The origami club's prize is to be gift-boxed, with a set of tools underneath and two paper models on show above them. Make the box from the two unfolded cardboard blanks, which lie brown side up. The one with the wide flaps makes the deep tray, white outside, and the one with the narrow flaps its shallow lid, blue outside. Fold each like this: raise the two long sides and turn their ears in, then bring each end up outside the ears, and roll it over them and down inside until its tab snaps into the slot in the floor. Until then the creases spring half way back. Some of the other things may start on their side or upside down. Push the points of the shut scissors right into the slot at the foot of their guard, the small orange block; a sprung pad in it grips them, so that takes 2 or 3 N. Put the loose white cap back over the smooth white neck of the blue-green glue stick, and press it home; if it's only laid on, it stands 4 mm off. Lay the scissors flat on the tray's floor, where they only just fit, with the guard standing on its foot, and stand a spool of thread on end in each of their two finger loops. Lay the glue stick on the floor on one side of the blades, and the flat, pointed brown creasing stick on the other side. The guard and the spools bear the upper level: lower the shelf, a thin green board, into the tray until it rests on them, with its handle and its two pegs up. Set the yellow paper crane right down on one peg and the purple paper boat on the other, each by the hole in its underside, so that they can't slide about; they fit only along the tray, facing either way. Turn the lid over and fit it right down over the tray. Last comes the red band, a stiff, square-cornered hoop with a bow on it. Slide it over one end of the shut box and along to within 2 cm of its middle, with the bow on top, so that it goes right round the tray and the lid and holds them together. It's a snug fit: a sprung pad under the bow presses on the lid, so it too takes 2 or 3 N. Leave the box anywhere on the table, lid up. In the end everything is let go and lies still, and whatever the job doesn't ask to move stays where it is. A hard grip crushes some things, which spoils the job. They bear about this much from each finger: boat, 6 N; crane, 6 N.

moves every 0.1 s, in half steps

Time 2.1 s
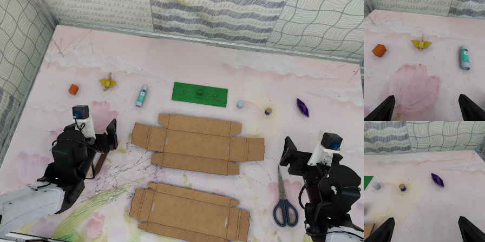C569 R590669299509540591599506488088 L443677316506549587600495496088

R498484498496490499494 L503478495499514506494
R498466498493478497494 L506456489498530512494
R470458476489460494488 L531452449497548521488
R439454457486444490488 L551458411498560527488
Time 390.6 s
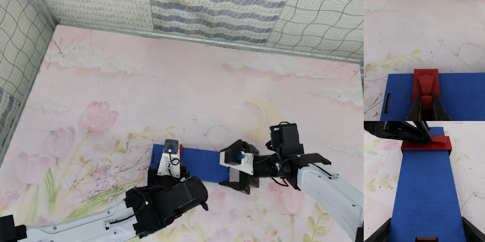C569 R533679281421561508511502599085 L499673287510565575599500488016

R490504516503504491500 L557496501501502492500
R490506514503502491500 L546496499500502490500
R494506511503502493500 L544496495499502490500
R493506509503502495500 L544498493499502490500
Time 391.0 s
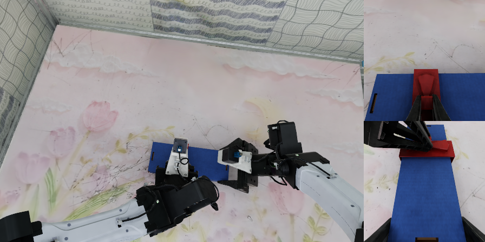C569 R532680282422562508512502599085 L503673288509565576599501487016

R495506509 L547498493499502490500
R495506509 L541498492499500490500
R495506507 L537500490498500488500
R495506507 L537500490499500490500
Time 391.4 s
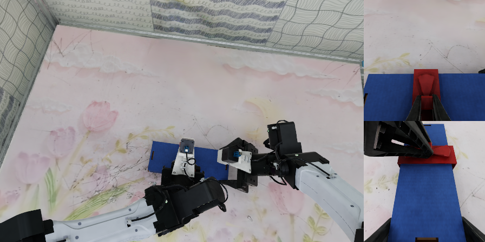C569 R532680282423563509512502599085 L507673288509565576599502487016

R495506507 L539500490499500490500
R495506507 L541500490499502490500
R497506507 L537502490499502490500
R497506507 L529502490497502490500
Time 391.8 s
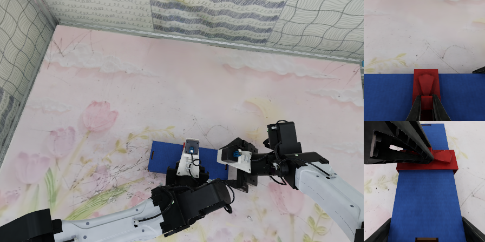C569 R532680282423563509513501599085 L509673288508564576599502487016

R497506507 L527502490497502490500
R497506505 L525502490496502488500
R497506505 L523502490496502488500
R497504507 L523502490496502488500
R497506505 L523502490496502488500
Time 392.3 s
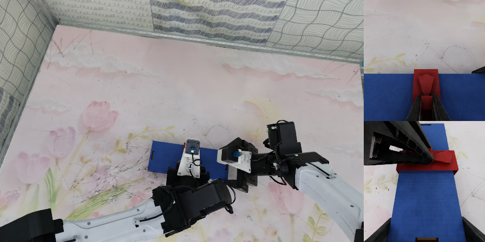C569 R532680282423563509512501599085 L510673288508564576599502488016

R497506507 L523500490497502490500
R497506505 L521500493499502490500
R497504505 L519500493499502492500
R497504505 L515500494499502494500
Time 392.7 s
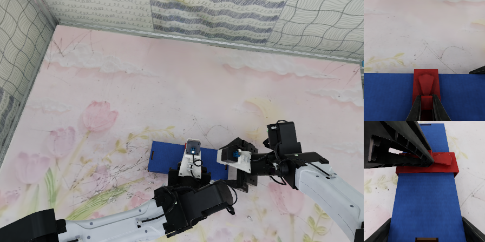C569 R532680282423563509512501599085 L511674287508564576599500489016

R497504505 L514500496497502494500
R497504507 L512498496497504494500
R497504507 L512498496497504496500
R497504505 L510500497
R497504505 L510500497
R497504505 L510498497
R497504505 L510498497
R497504507 L510500497
R497504507 L508498497
R497504505 L508500497
R497504507 L508500497
R497504507 L508498497
R497504507 L508498497
R497504507 L508498497
R497504505 L506500497
R497504507 L506498497
R497504507 L506498497
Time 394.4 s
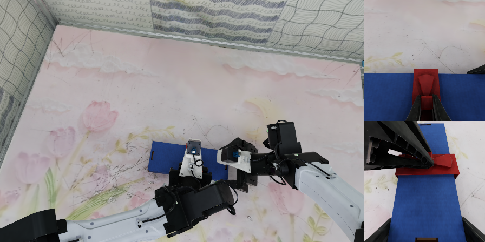C569 R532680282423563509512501599085 L511674287509564576599499488016

R497504507 L506500497
R497504507 L506500497
R497504507 L506500497
R497504507 L506498497
R497504507 L504500497
R497504507 L504500497
R497504507 L504498497
R497504507502500498514 L504500497
R497504507 L504500497
R497504507
R495482523513502504500 L465508509504494514500
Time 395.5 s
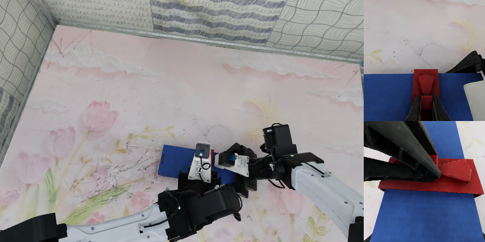C569 R533684279426568504512508599087 L520672284522565572597488481016

R493470531517500507500 L444512521507486521500
R491470532520500509500 L444512519507488521500
R492468528518500509500 L446512518507488521500
R491466524516500512500 L448512516507488521500
